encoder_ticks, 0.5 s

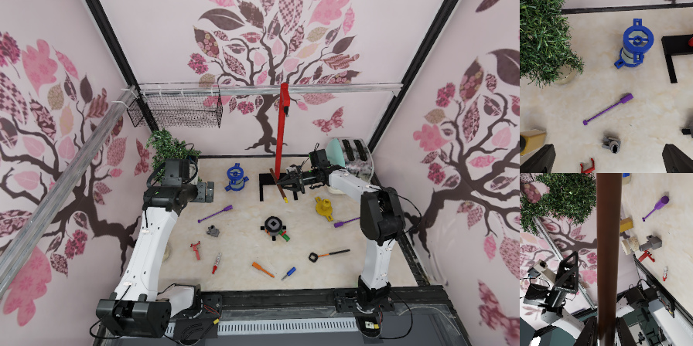R joints 16 116 87 -24 -75 60, 386 -30 211, -10 97 -20, -34 -22 -91, 14. L joints -5 70 78 -58 1 1, 318 276 283, 64 -5 -76, -9 -100 -1, 87. Camera -127 63 894, 65 -1 -76, -3 -100 -1
2234,3364,3033,1773,1193,2729,14,1993,2846,2941,1383,2056,2055,87

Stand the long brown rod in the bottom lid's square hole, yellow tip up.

2233,3341,3022,1815,1176,2725,0,1993,2846,2941,1383,2056,2055,88
